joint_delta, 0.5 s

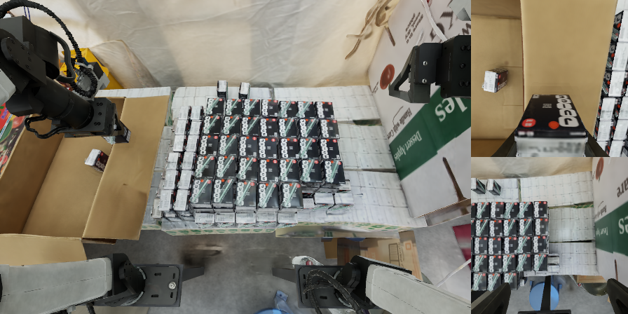R joints -13 77 98 -84 -6 -11, 275 -278 392, 46 -1 -89, -2 -100 0, 94. L joints 15 87 72 -62 7 13, 307 290 229, 24 -6 -97, 1 -100 6, 48. Camera 44 3 642, 43 1 -90, 1 -100 -1

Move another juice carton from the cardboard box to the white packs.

L396600608556446343495
